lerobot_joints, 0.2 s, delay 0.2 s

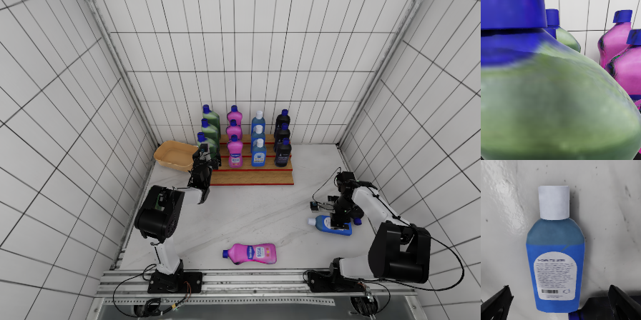R joints -9 81 54 -61 1 -87, 228 -345 84, 2 -2 -100, 98 -19 2, 92. L joints -16 106 51 55 -14 0, 512 204 210, 100 0 0, 0 -100 0, 79. Camera -120 54 889, 64 0 -76, 0 -100 -1
{"right_j1.pos": -8.8, "right_j2.pos": 81.4, "right_j3.pos": 53.9, "right_j4.pos": -61.2, "right_j5.pos": 1.5, "right_j6.pos": -87.4, "right_grip.pos": 100, "left_j1.pos": -16.1, "left_j2.pos": 105.9, "left_j3.pos": 50.8, "left_j4.pos": 55.1, "left_j5.pos": -14.2, "left_j6.pos": 0.1, "left_grip.pos": 86}

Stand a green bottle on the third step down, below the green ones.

{"right_j1.pos": -9.0, "right_j2.pos": 82.6, "right_j3.pos": 53.6, "right_j4.pos": -60.9, "right_j5.pos": -0.9, "right_j6.pos": -88.5, "right_grip.pos": 100, "left_j1.pos": -16.0, "left_j2.pos": 106.1, "left_j3.pos": 51.0, "left_j4.pos": 54.5, "left_j5.pos": -14.1, "left_j6.pos": 0.0, "left_grip.pos": 69}
